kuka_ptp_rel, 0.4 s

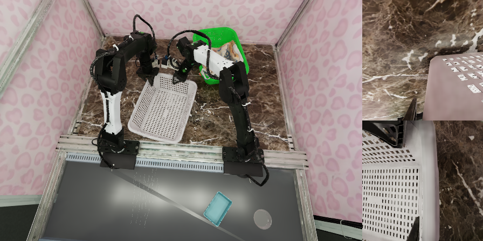R joints 36 134 118 -61 -29 -37, 357 57 81, -16 50 -85, 94 -18 -28, 11. L joints -15 122 103 -83 9 0, 338 185 75, -29 -9 -95, -22 -96 16, 14. Camera -191 -17 862, 38 3 -92, 7 -100 0

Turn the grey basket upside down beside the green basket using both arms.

R: PTP_REL {A1 1.16, A2 -4.61, A3 1.70, A4 -2.59, A5 4.55, A6 -0.16}
R: GRIP(5.6)
L: PTP_REL {A1 -0.31, A2 -6.14, A3 1.31, A4 -1.61, A5 -0.23, A6 -0.74}
L: GRIP(7.6)
